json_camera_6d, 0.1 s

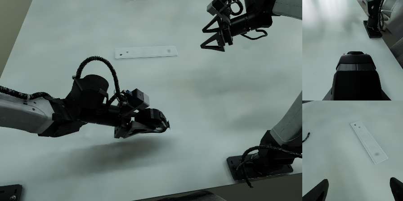R 197 -231 645, -82 15 55, 23 -79 57, 93. L -12 62 518, 90 21 39, 8 80 -60, 45. Camera 566, 7 -56 -83
{"right": {"position": [0.197, -0.231, 0.645], "rotation": [-0.519, -0.593, -0.616, 0.233, -0.791, 0.566], "gripper": 0.093}, "left": {"position": [-0.012, 0.062, 0.518], "rotation": [0.432, -0.569, -0.700, 0.077, 0.796, -0.600], "gripper": 0.045}}

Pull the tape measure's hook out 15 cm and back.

{"right": {"position": [0.193, -0.234, 0.638], "rotation": [-0.500, -0.592, -0.633, 0.214, -0.792, 0.572], "gripper": 0.094}, "left": {"position": [0.010, 0.066, 0.490], "rotation": [0.356, -0.552, -0.754, 0.111, 0.826, -0.552], "gripper": 0.000}}
